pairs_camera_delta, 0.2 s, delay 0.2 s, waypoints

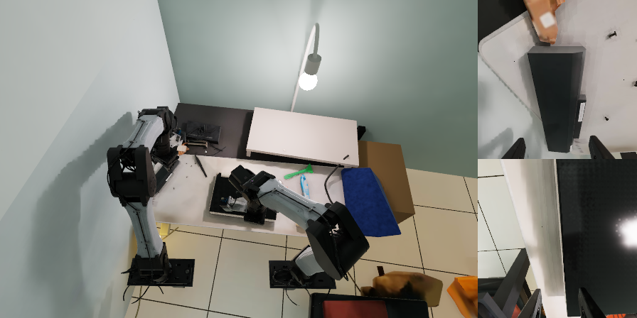R 56 195 900, 2 51 86, 20 -84 50, 37. L -290 24 997, -19 62 76, 86 47 -17, 60. Camera 931, -1 -51 -86

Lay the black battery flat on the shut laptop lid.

R: position x=+47 y=-52 z=+17 rotation rx=+5.7 ry=+21.6 rz=+37.3 | L: position x=-1 y=+19 z=+30 rotation rx=+0.5 ry=-0.3 rz=-0.5 grip=+10
